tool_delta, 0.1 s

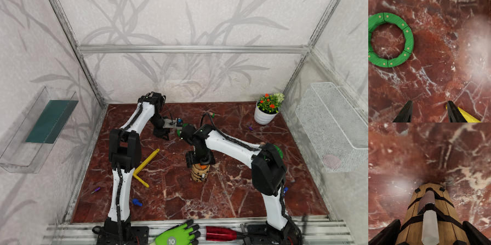R 78 809 399, 0 100 -1, 99 0 15, 79. L -79 796 562, 35 93 -2, -5 -1 -100, 43. Camera 885, 0 78 63, 100 -1 0

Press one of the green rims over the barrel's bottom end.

R500500500500500500493 L535474515503518495501
